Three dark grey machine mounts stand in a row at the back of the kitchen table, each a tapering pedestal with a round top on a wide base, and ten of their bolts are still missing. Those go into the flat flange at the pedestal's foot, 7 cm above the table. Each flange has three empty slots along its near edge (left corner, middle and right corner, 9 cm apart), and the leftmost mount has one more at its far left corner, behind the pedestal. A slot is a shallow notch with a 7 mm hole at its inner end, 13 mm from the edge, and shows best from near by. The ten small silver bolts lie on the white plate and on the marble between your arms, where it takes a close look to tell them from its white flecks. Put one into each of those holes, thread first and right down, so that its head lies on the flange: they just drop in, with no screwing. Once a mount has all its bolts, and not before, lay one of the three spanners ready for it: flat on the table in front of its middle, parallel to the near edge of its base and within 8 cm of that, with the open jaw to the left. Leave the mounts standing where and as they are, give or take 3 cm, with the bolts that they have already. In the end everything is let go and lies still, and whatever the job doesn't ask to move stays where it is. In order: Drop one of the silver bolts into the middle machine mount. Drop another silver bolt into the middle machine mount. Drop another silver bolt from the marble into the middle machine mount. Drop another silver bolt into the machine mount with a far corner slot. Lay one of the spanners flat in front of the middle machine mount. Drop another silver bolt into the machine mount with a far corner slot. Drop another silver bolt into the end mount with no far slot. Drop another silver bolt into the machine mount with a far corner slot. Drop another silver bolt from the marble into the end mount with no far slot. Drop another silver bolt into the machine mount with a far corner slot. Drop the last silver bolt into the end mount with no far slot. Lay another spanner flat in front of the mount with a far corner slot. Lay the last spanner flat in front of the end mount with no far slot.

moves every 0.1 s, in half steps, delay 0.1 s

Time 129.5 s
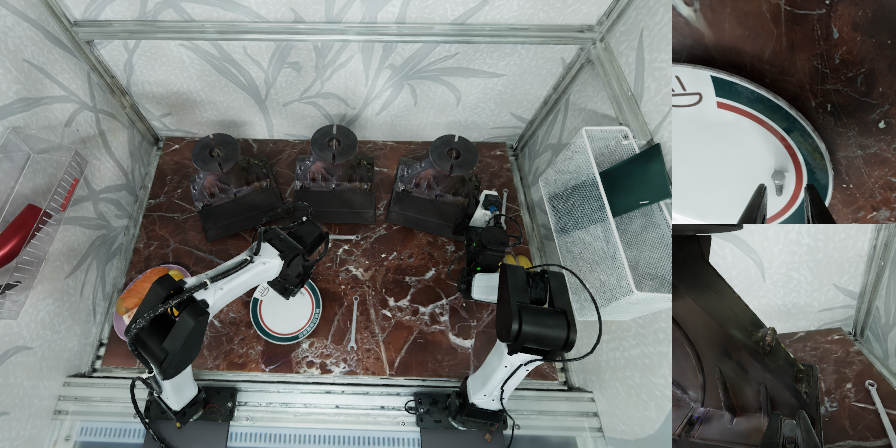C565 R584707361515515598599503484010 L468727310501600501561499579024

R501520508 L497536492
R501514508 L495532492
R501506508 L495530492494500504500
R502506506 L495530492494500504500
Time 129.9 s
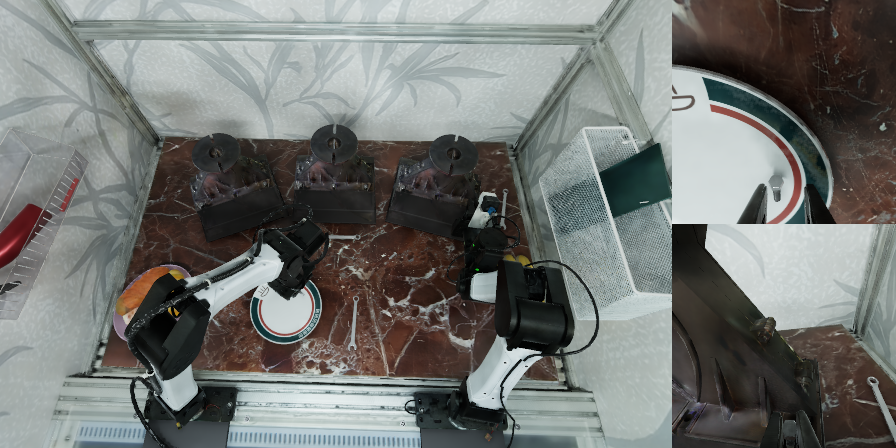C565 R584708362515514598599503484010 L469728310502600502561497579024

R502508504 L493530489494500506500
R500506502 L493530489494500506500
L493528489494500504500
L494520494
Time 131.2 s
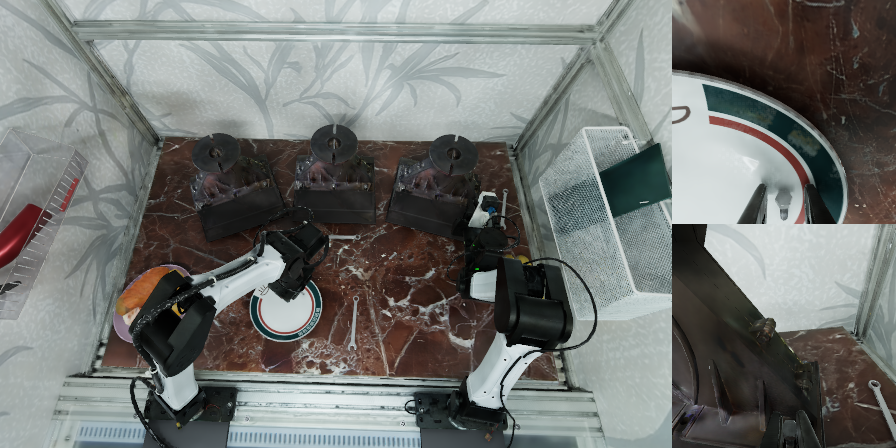C565 R585709362515514598599502485010 L468731310500600500561500579024

L498502496
L498500496
hold
L498500496
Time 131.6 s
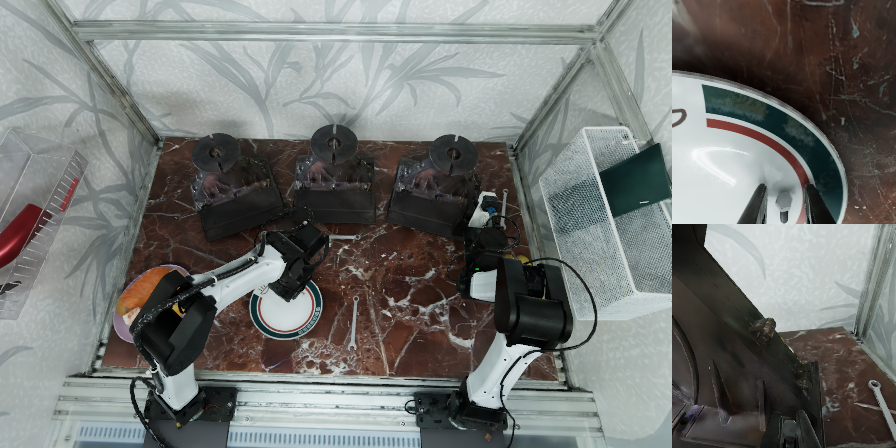C565 R585709362515514598599502485010 L468731310500600500561500579024

L498500496
L498500496
L498500496
hold
R498504502 L498504496500500502490
R494508504 L498506496500500502490
R492508503 L498506498500500502480
R492508503 L496504498498500502485
R492508501 L496504496498500502491
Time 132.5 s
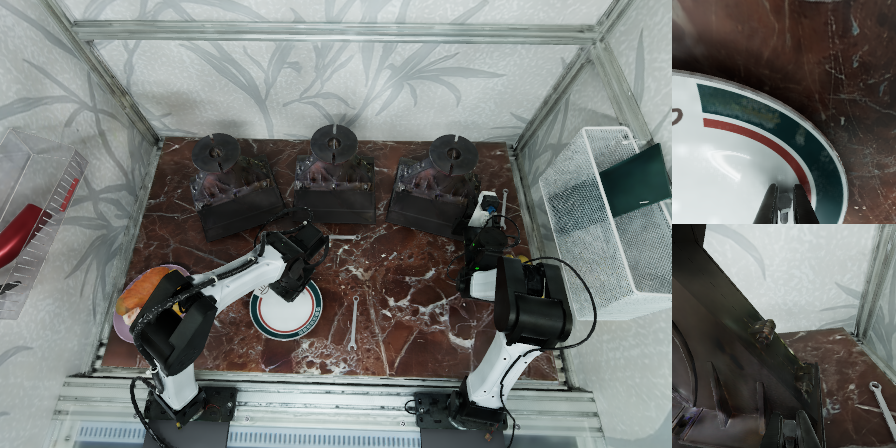C565 R585709363515513598599502485010 L468732310501600500561499579010

R494508502 L496504496498500502491
R498510502 L496504496498500502491
R502510502 L496504496
R504506504 L496504496
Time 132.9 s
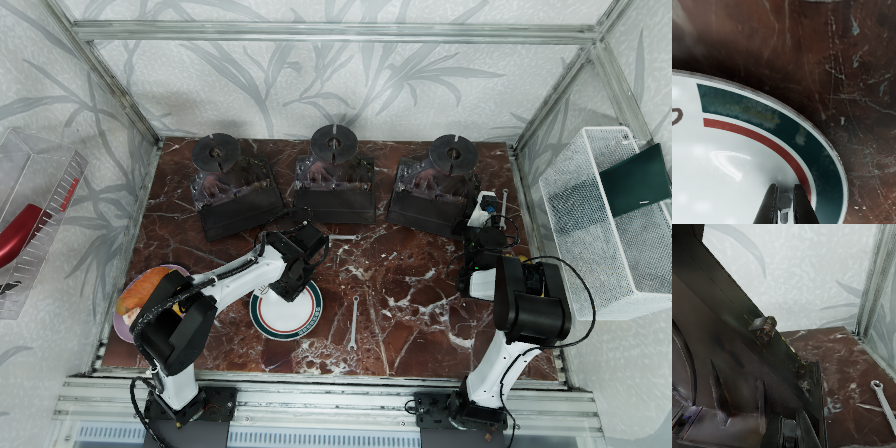C565 R584710363514513598599502485010 L468732310501600500561499579010

R506506502 L496504498
R506506502 L496504498
R504508502 L496504496
R502510500 L496504496
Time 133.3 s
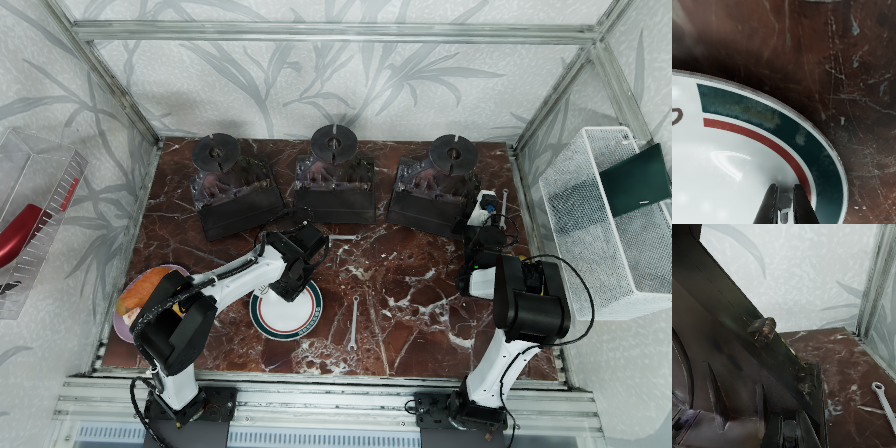C565 R585710364514514598599502485010 L468732310501600500561499579010

R502508498 L496504496
L496504496
L496504496
L496504498
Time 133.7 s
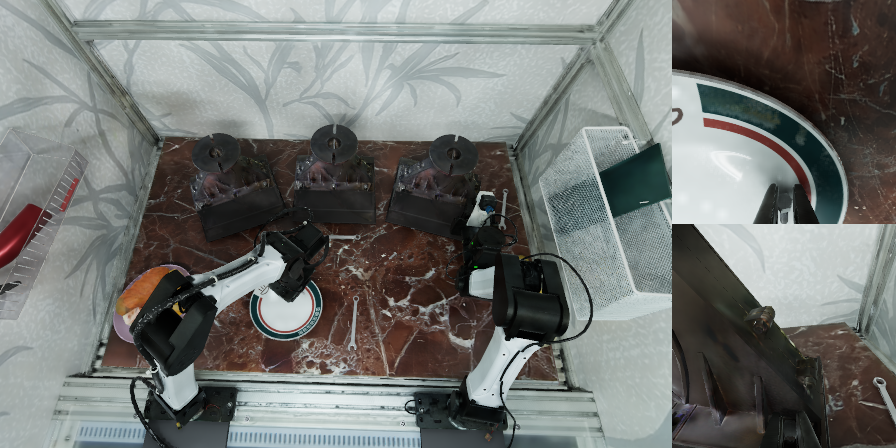C565 R585712364514515598599502485010 L468732310501600500561499579010

L496504498
L496504498
L496504496
R500496498 L496504496
R500496498 L496504496
R500496498 L496504496
L496504498
L496504496
L496504496
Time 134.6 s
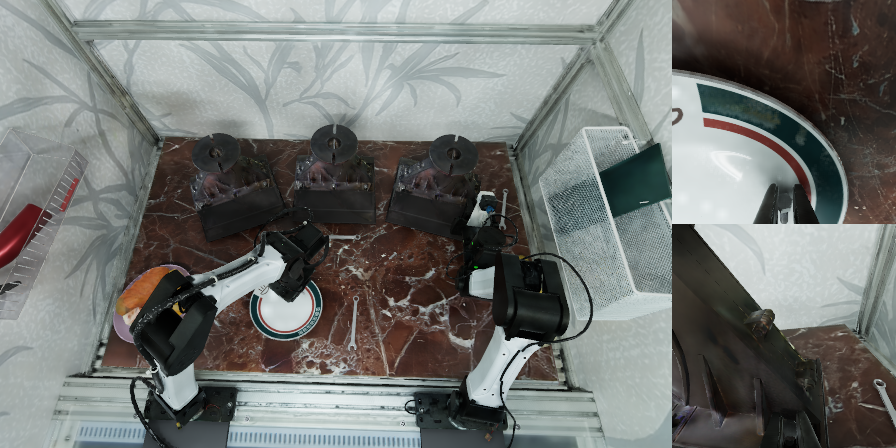C565 R585711364514514598599502485010 L468732310501600500561499579010

L496504496
L496504498
L496504498
R500500500500500500514 L496484498
R500500500500500500509 L496464496
R498496498500500500506 L496446496
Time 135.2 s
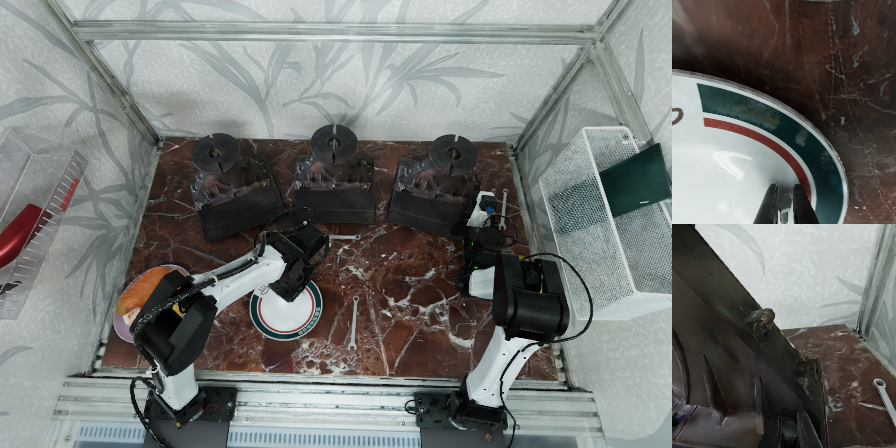C565 R585711364514514598599502485020 L468731309500600499561501579010

R498490496 L500432502
R497478486 L505422516520508504491
R496466476 L506420525536516507491
R494460471489506507500 L497416534549522512491
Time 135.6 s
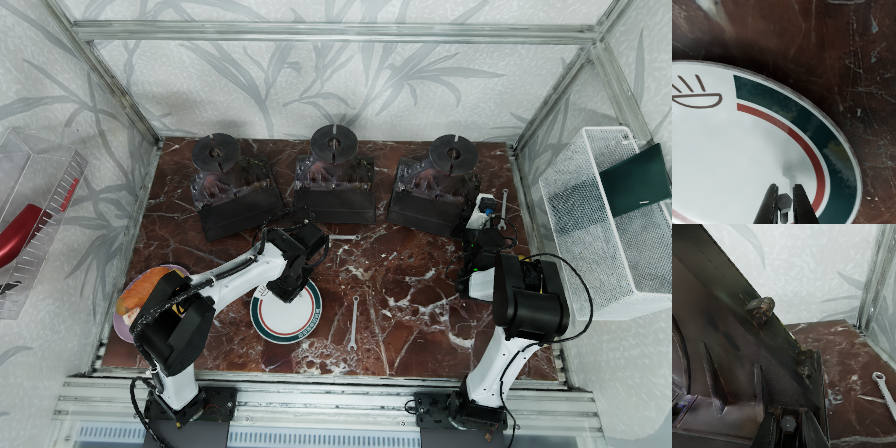C565 R584712361514516598599502485018 L467728307496600498563505578010

R492460473477512514500 L488410547557524512491
R486472469464520521500 L475408566559524515491
R477496460456522527500 L470408580563524515491
R464522451446524528505 L463410593563526515491
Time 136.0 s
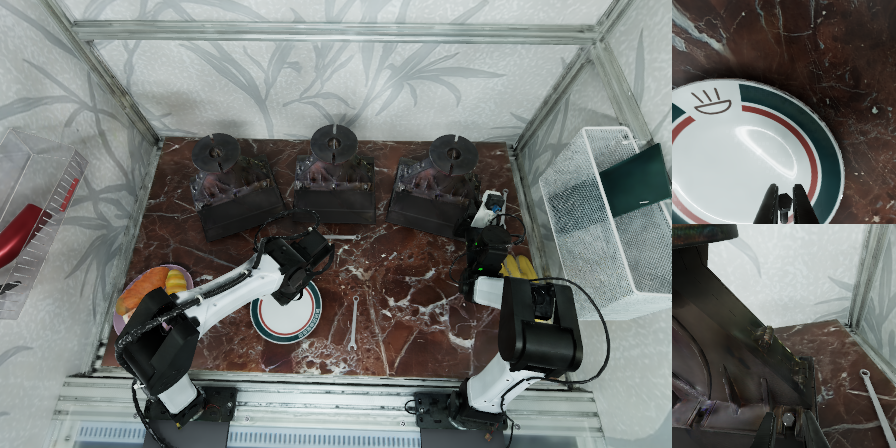C565 R582703357518525595598507480018 L465721310489598518573496568010

R458534449442526530505 L458408599565526515491
R452532448442528528500 L454406609565524513491
R448528448446530526500 L453404615567524513491
R467524455456526519500 L469414596556518508491
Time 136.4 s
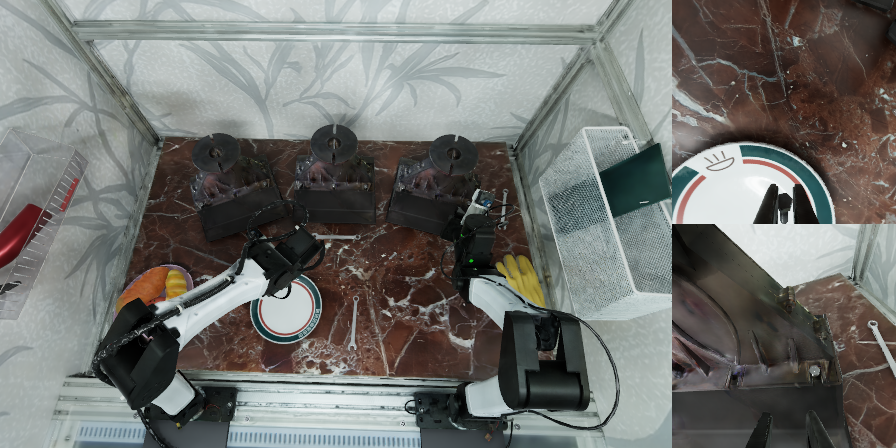C565 R573706352520550584594514469022 L457716319484591538582491556010

R465524453459526517500 L470414598556520508491
R460520451458528519500 L470410602558520506491
R463506461467524516500 L471414590554516504491
R453506462467522516500 L468406598558516506491
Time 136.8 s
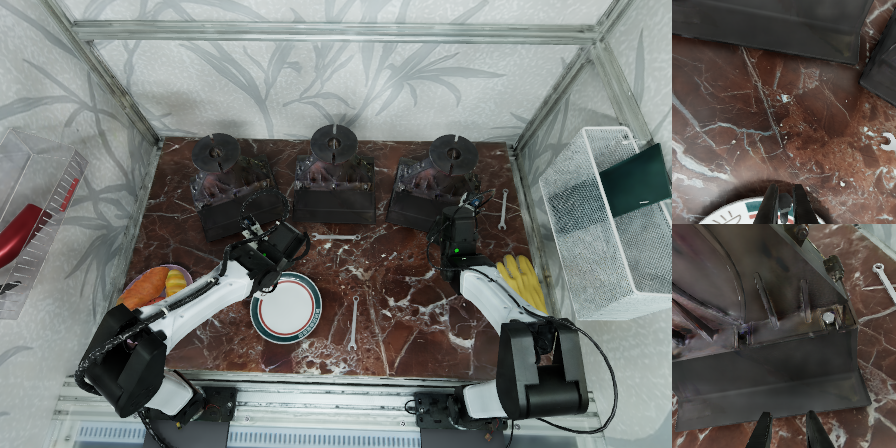C565 R564710347521566572590516459022 L450714328483584552588490545010

R453516458461526517500 L470402606562520507491
R461516461465522513500 L475406594556516504491
R451526460461522513505 L468404600560516507491
R451536452455524515505 L470396606566520507491
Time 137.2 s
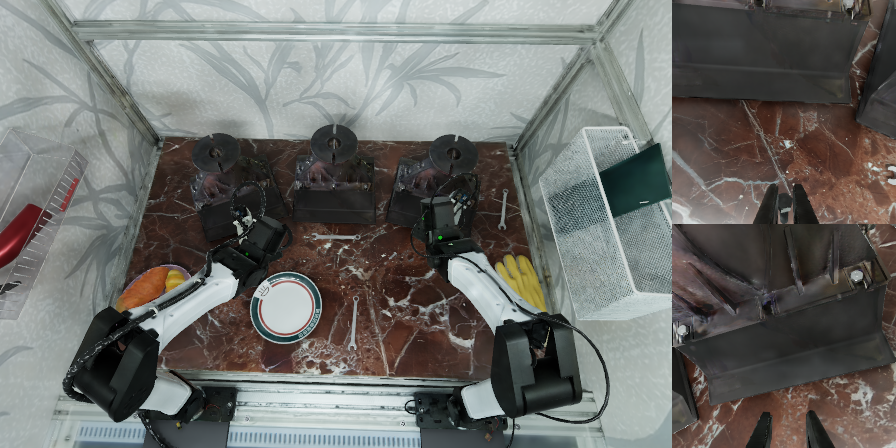C565 R556711344520577561585518450024 L445713337485575564593489534010

R461530461461522511500 L475400592560516503491
R455528458459522513500 L473396596564518503491
R449530454455524517500 L478392603568524503491
R439534457450524520500 L472398608574526506491
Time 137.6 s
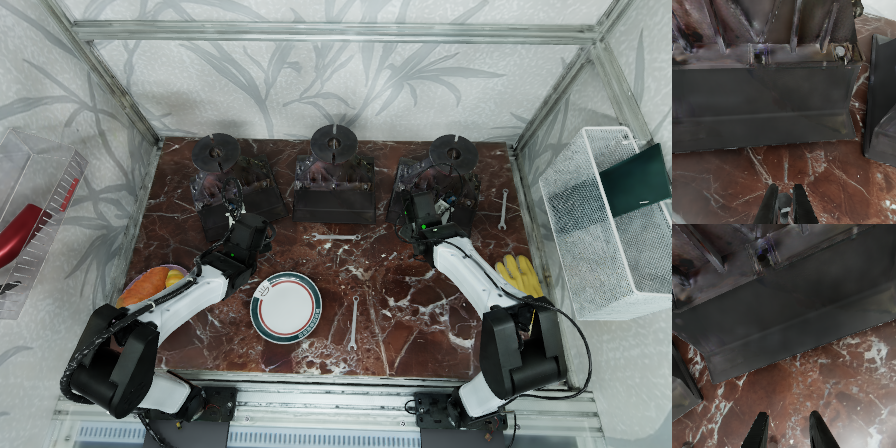C565 R549715342518587545578515439026 L438712346488563576597490524010

R437540453448524522500 L470404608576528508491
R450542448446524522500 L478412601575530510491
R460540449446524522500 L485408591577532512491
R473524454457518515500 L498396574570526507491
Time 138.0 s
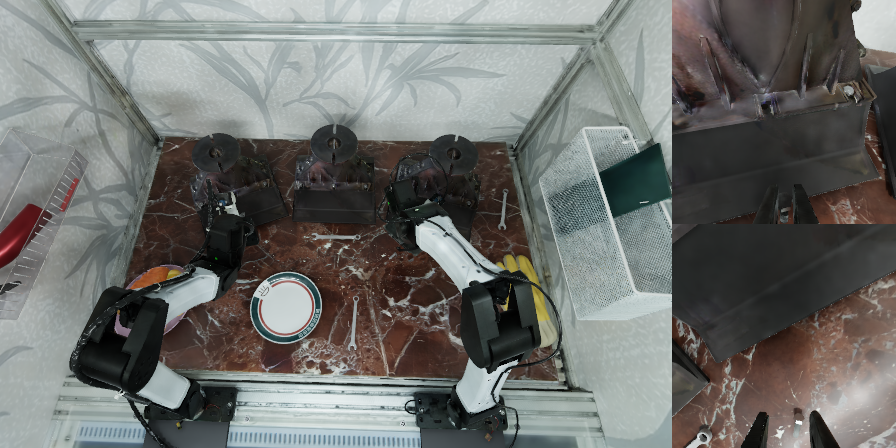C565 R539721341511596525570511429026 L430715356494548587599493510010

R481520456459516513500 L503390564572526507491
R487516459459514513500 L502390558576526508491
R493512465465512511500 L494402554566520505491
R497510466469510508500 L490410547552512502491
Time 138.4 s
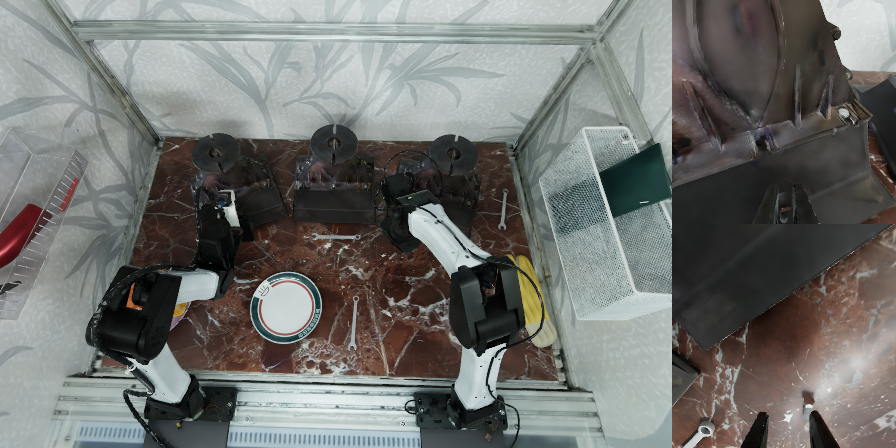C565 R535724339503599512565507424026 L429716362503533594600498498010

R503504464476508504500 L495398542546508498491
R502500470480506502500 L497396542542504495491
R502500474482504501500 L493408542538502495491
R504502476482504501500 L491416543534500497491
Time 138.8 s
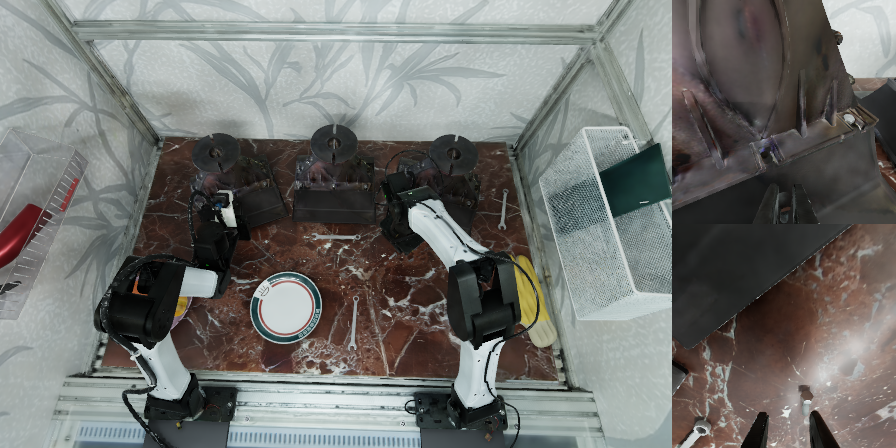C565 R535725338500600506562505422026 L428715364506527596600498494010

R504502478482504499500 L489418541532500496491
R506500476482504499500 L491414537532500496491
R506498476484504497500 L493412534532500496491
R506498476486502497500 L496412530530500496491
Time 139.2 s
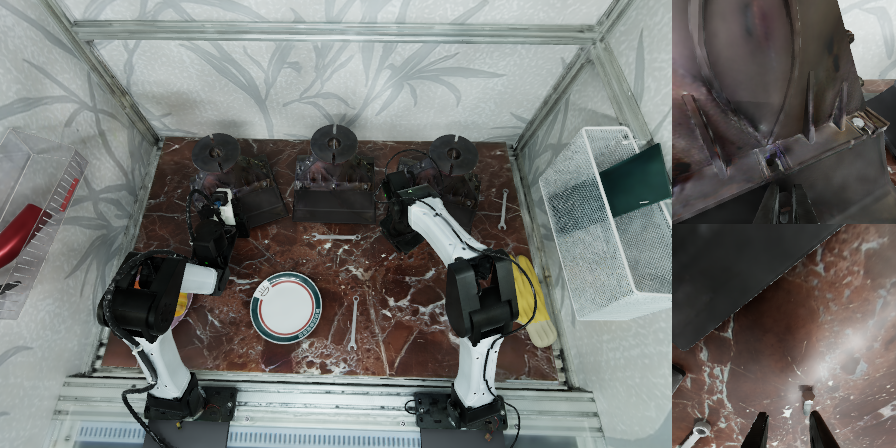C565 R534726338499600504562503421026 L427716366507526596600498494010

R506496476486502497500 L498412528530498496491
R506498478488502497500 L496412528530498496491
R505500482490502497500 L496414528530498496491
R505502486492500497500 L496420524528498496491
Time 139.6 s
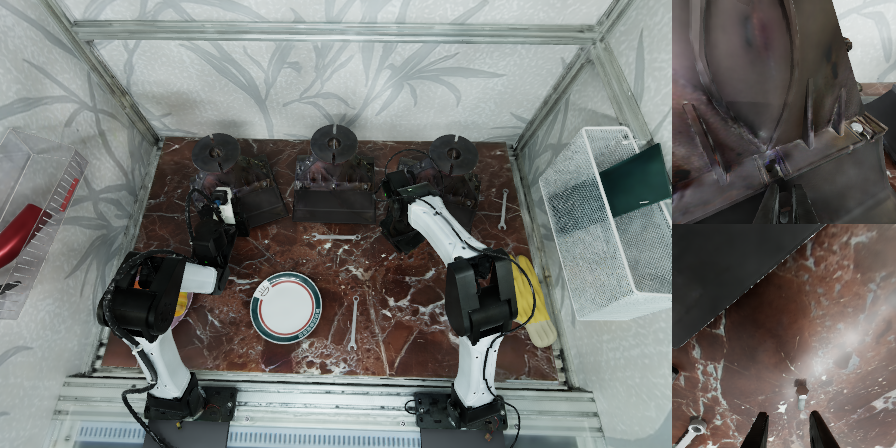C565 R535725336500600500561500421026 L427713367507523597600498493010

R503500492 L497436516522498498491
L497454508514500499491
L498468504510500499491
L500478502506500498491
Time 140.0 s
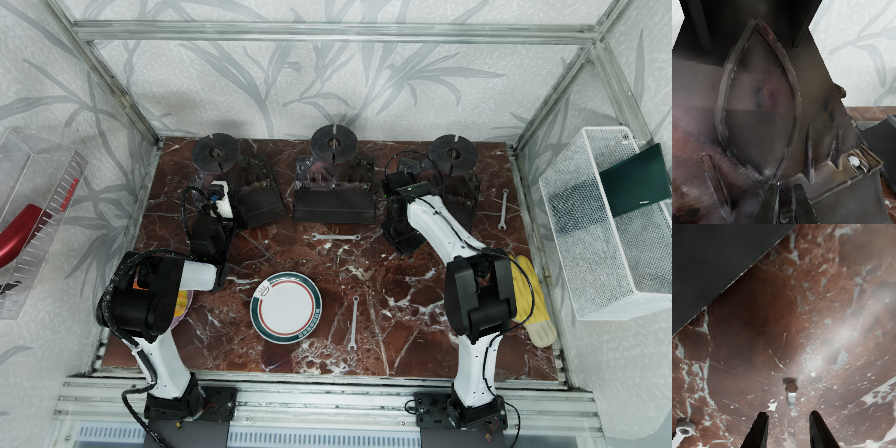C565 R535725335501600497561497421026 L426706369506515599600498494010

L502488500
hold
hold
L502504498
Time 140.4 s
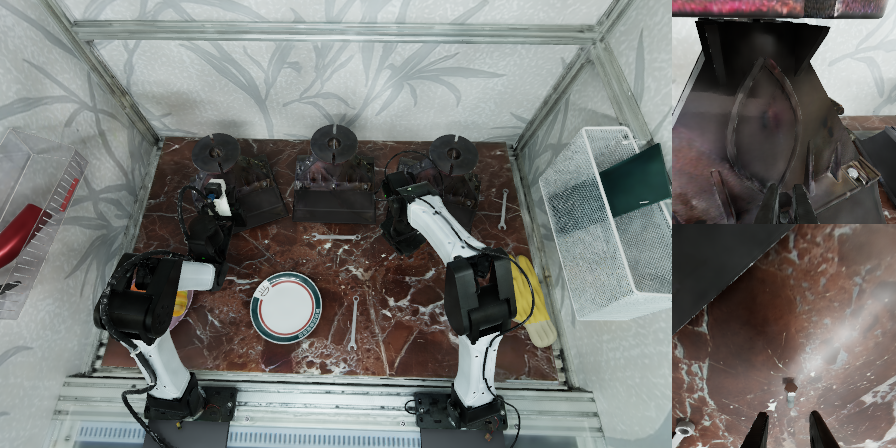C565 R535725335501600497561497421026 L426704370506512599600498494010

L502506498
L502506498
L502506500
L502506498
L502506500
L502506500
L502506500
L502504500
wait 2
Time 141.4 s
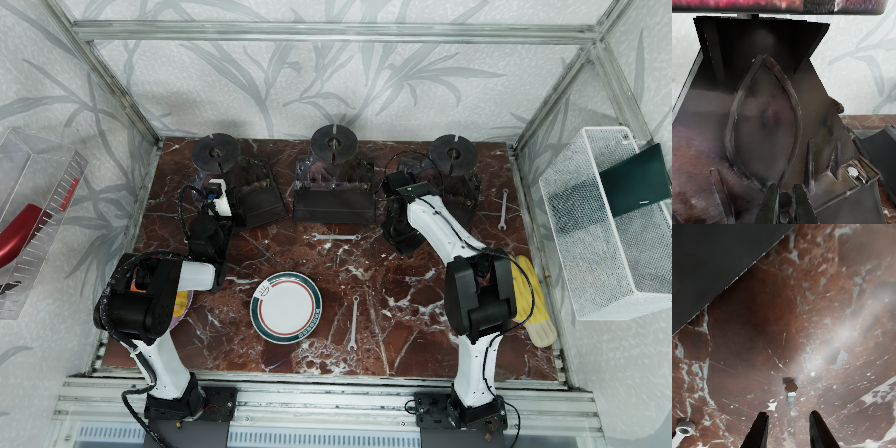C565 R535725335501600497561497421026 L426705370506513599600498494010

hold
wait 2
R506512498 L496502506
R510524495 L493504512
R513528493 L493506512
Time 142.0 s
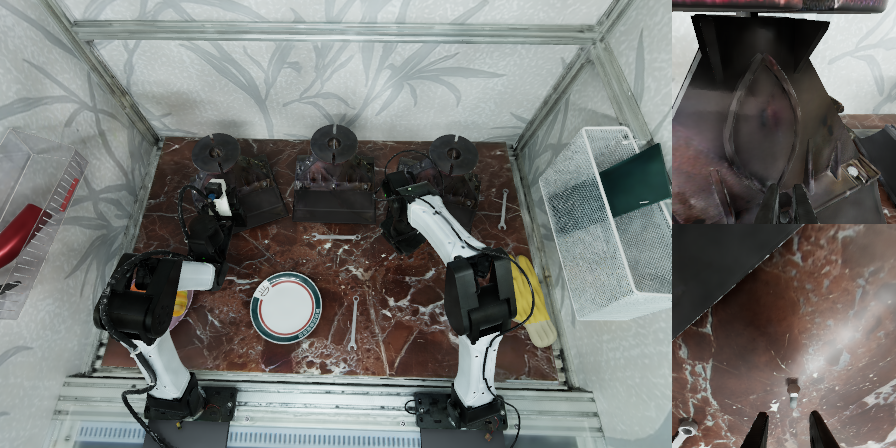C565 R535726336500600499561499421026 L426704370507512599600498493010

R509534487 L491518509
R505528490 L488532505
R503528490 L488540503
R503526490 L490538503
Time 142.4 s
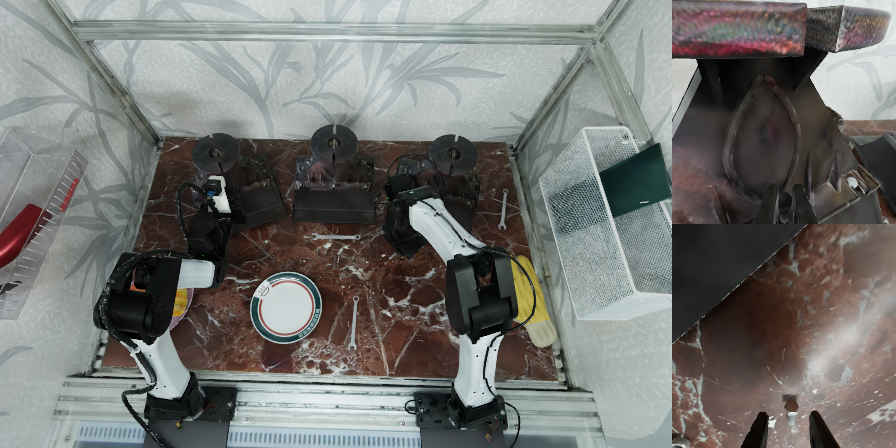C565 R536729335500600499561499420026 L426704371507512599600498493010

R503528488 L490534501
R503530488 L492530501
R503534486 L492532501
R503532486 L492530501
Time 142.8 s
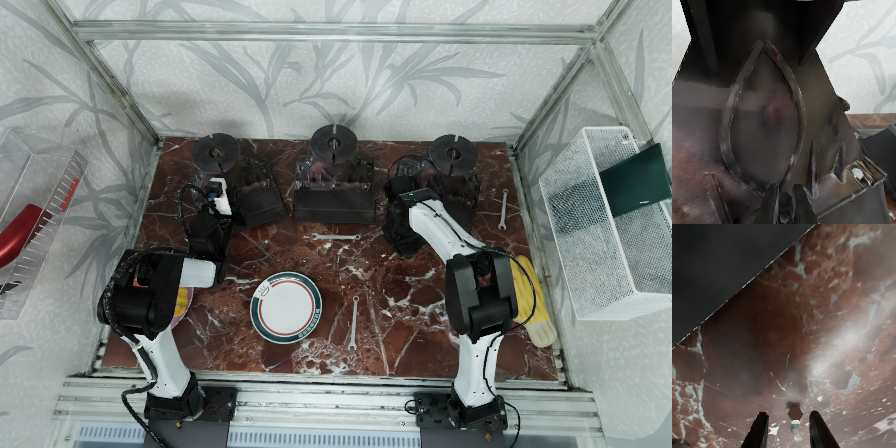C565 R536730336500600501561501421026 L426707371507513599600498493009

R503528484494500498500 L490522499
R503524482494500498500 L492516499
R503520482494500498500 L492514499
R503518484494500498500 L492516499
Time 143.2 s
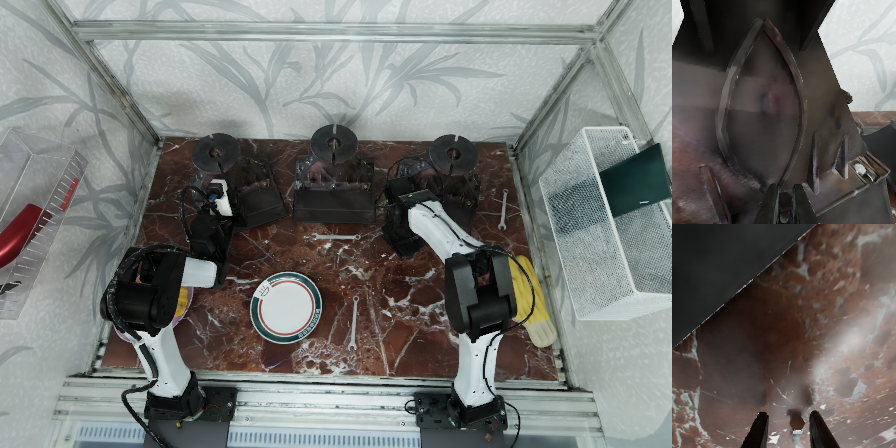C565 R536732336500600501561501421026 L426708371507513599600497493009

R503516484494500498500 L490516499
R503514486494500498500 L492518499
R503512490 L494512500
R502508494 L498508498
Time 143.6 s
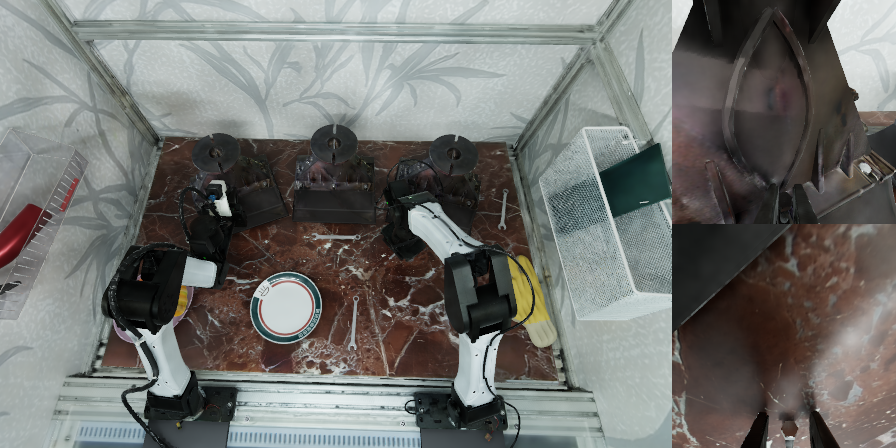C565 R537733335500600499561499421026 L425709372507512599600497493009

R502504496 L498508498
R502504496 L498508498
R502504496 L498508498
R502504496 L498508498
R502504496 L498508498
R502504496 L498508498
R502504496 L498508498
R502504496 L498508498
R502504496 L498508498
R502504496 L500508498
R502504496498500500487 L494508496
R502502496498500500487 L492508495
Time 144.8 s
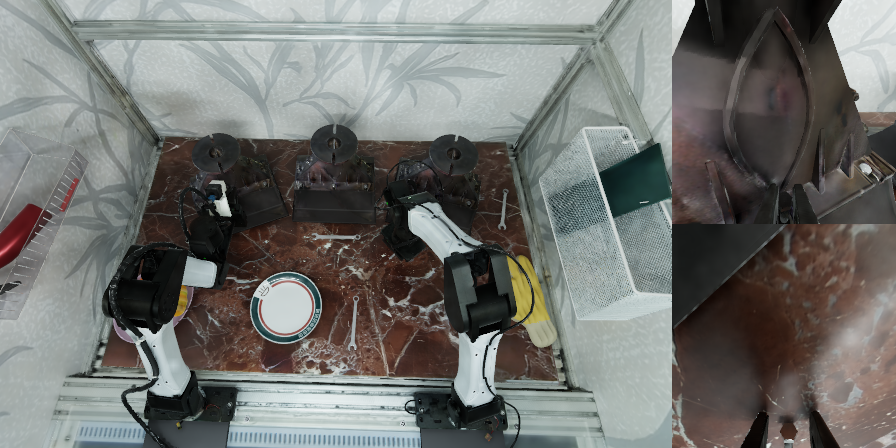C565 R537733335500600499561499421021 L425709372507512599600497493009

R502502494498500500478 L488506493
R503502492496500498485 L488506493
R503502492496500498491 L492502495
R503502492496500498491 L492502497
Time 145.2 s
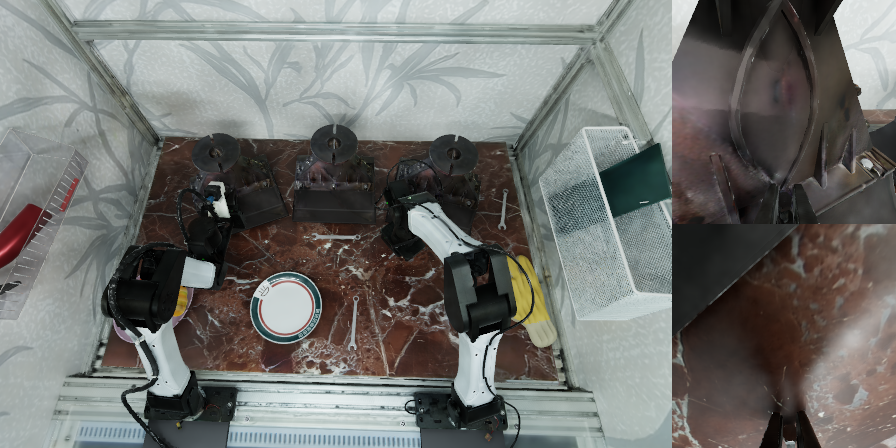C565 R536733335500600500561500421010 L424710371508513599600497492009

R505502492496500498491 L494502502
R505502492 L496504504
R505502492 L497504508
R503502492 L499506510
R503502492 L499506510
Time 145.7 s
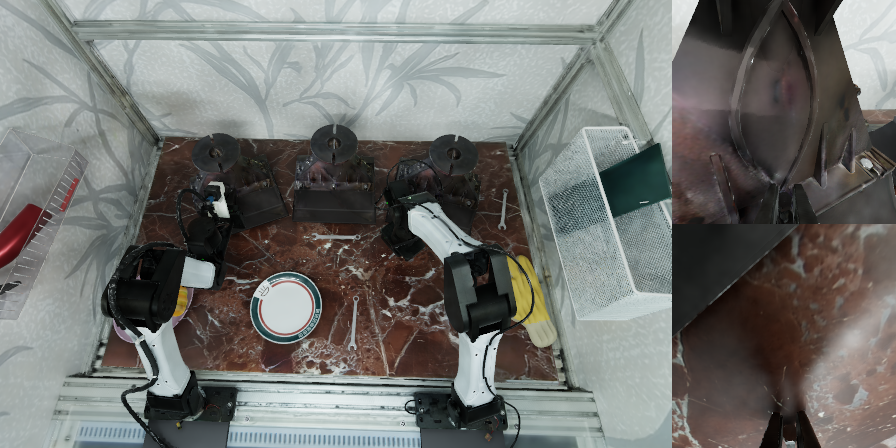C565 R536733335500600500561500421010 L424710371508512599600497492009

R505502492 L499506510
R505502492 L499512508
R505502492 L500518504
R502502494 L500516504
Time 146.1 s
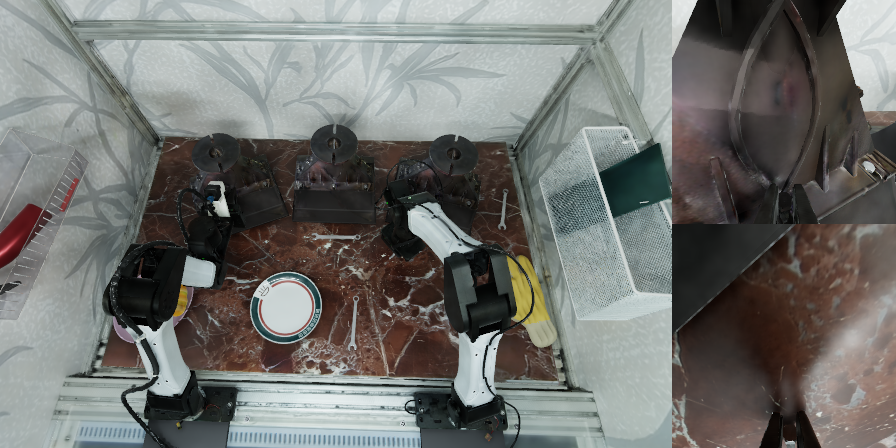C565 R537733335501600499561499421010 L424710372508511599600497492009

L500516502
L502504502
L502498504
L502498504
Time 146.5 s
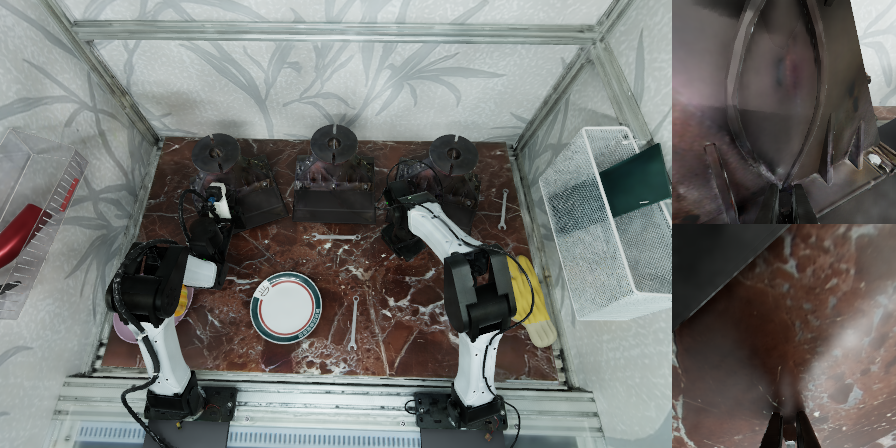C565 R537733335501600499561499421010 L424712372508513599600497493009

L502496504
L502496504
L502498504
L502498504
L502498502
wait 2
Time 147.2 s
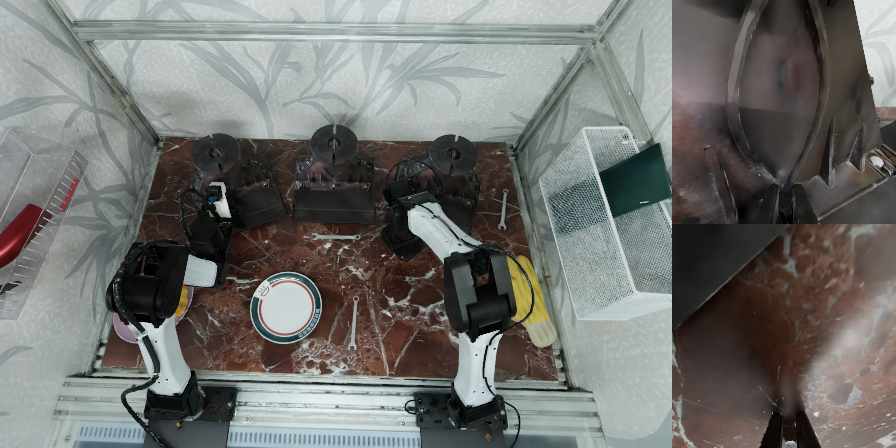C565 R537733335501600499561499421010 L424712372507513599600497494009

hold
R500482498 L500498500500500500514
R500462498 L500498500500500500509
R498454502512494495491 L500494498500500500507
R492448521535486493491 L496490496
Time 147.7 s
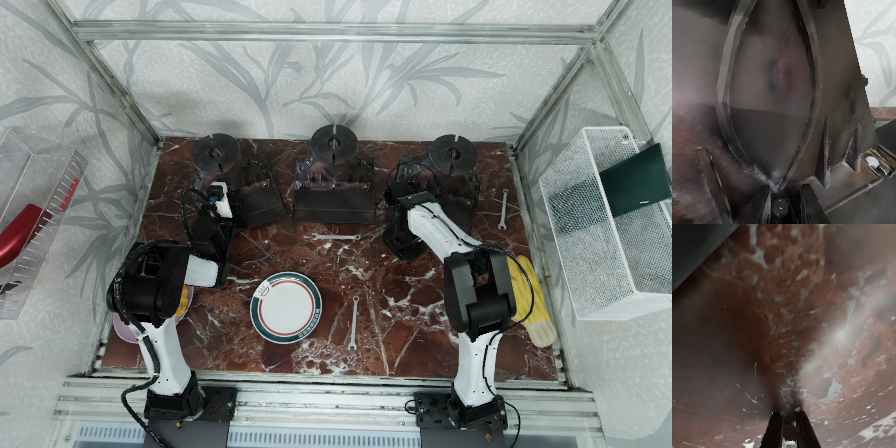C565 R539733330505600491561490421010 L425712372507513599600497493019

R491436541553480492491 L495482484
R486422551563474491491 L494472471
R484408573573472493491 L504470450486500503500
R485396587579472494491 L513464437474502504500
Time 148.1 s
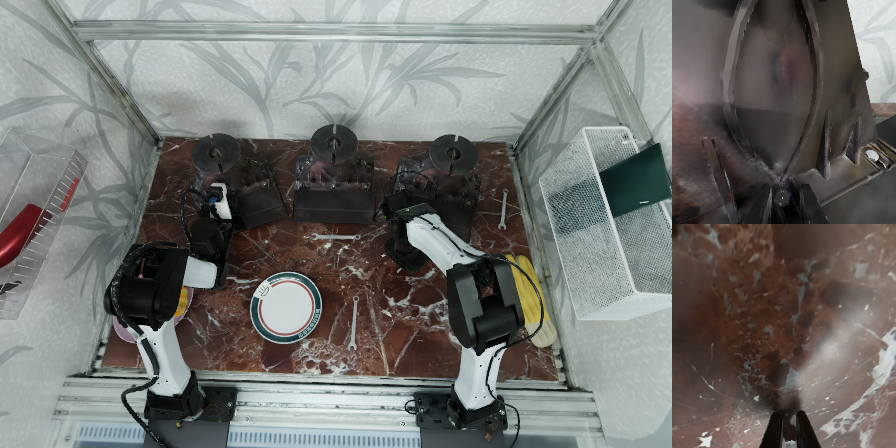C565 R541731326514599503568492427010 L424713369506519598600498494019

R489390593579472494491 L532458428468502504500
R489388595577472494491 L548468423462504503500
R485400589566478497491 L543498437466502501500
R487400587564478499491 L541524433460500503500
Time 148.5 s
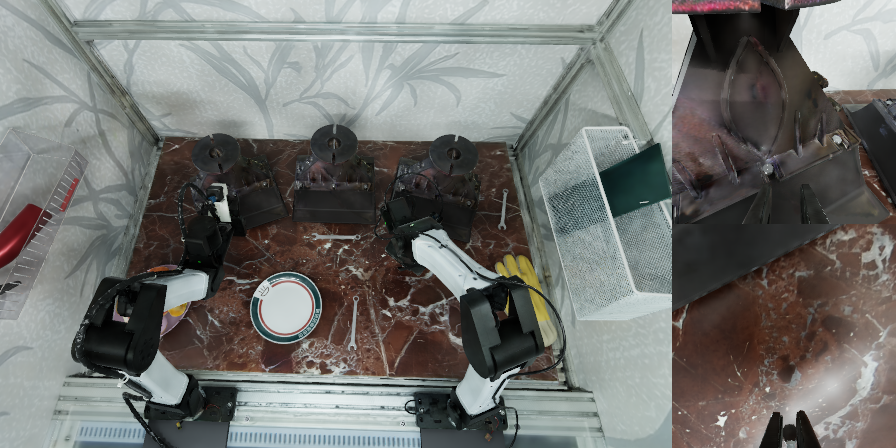C565 R543724329520595524577500436010 L431703360508532595600499492019

R489396587564478499491 L542534429458498503500
R490396583562478501491 L541520431462496501500
R491390588564478501491 L551500434468498500505
R495386592566478501491 L551494438470496500505
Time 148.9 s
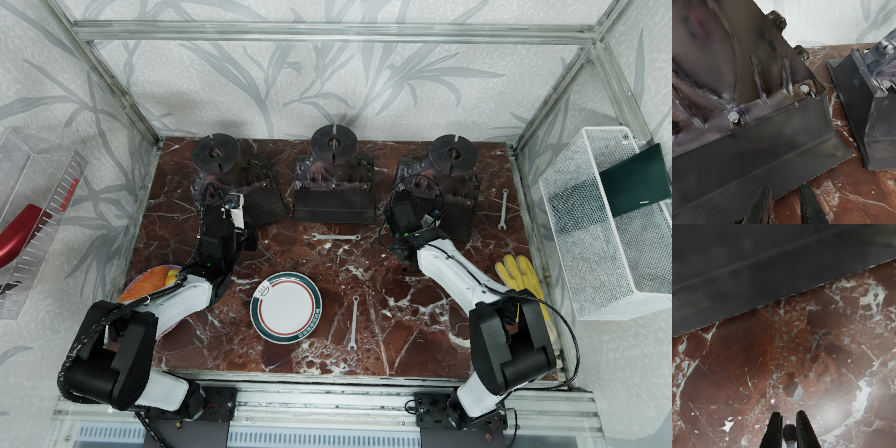C565 R545720333522590538583503445010 L438710349508552585600501490020

R497386590566480501491 L553492440470494500500
R501384592566480501491 L555492436470494498500
R503382594568480501491 L555494436470492498500
R503380592568478499491 L553494434470492498500
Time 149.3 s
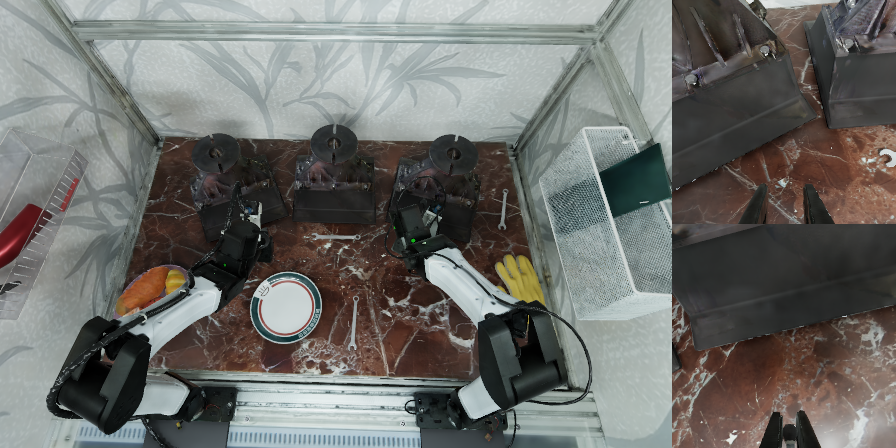C565 R548717337522583551588505454010 L449711339507566575599502489023

R496384584562482503491 L536492453480492498500
R493382586564482503491 L536492453480490498500
R495378588566482503491 L542494449478490498500
R501378586568480501491 L554494444476492498500
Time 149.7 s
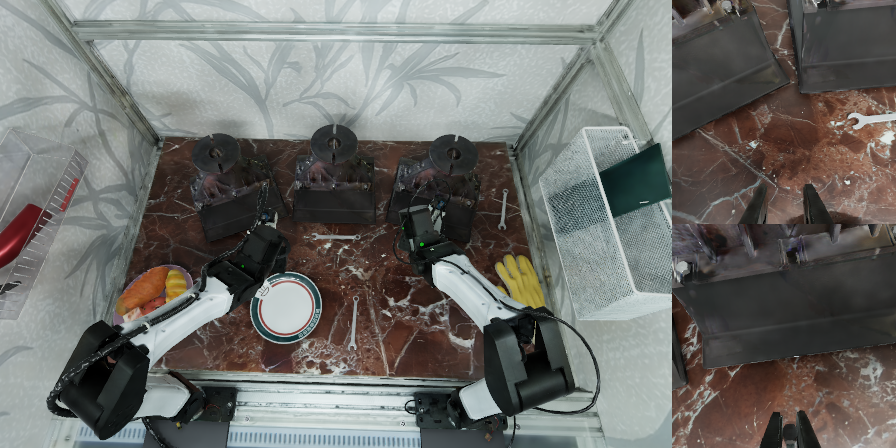C565 R551715341521576561592506462010 L456711331505576565599502489023

R498378580564484505491 L546498455480494498500
R494376582566482505491 L540512451476492500500
R491374586568478505491 L542516447472490502500
R495376586570476503491 L557512442470492502500
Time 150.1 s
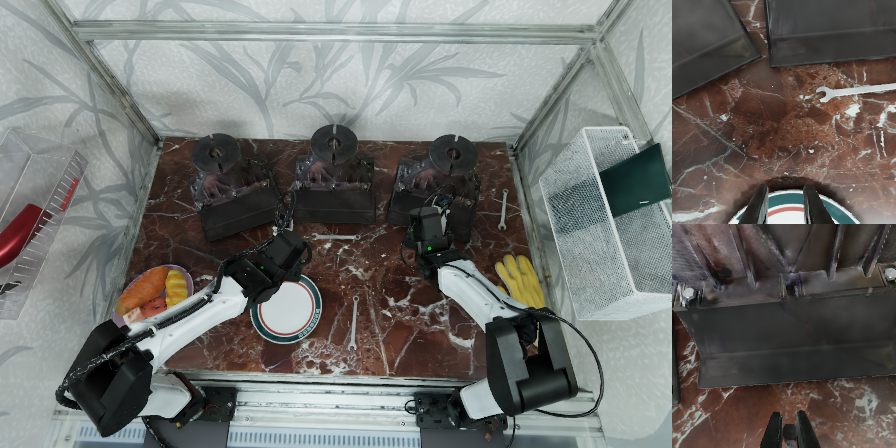C565 R554714345520569569594505467010 L465711324505583556599502489023

R492376580564478505491 L548508451478494500500
R488380577566476503491 L544510449474492500505
R486386577568474501491 L546516443470492500505
R490394575568474499491 L561516438466494499500
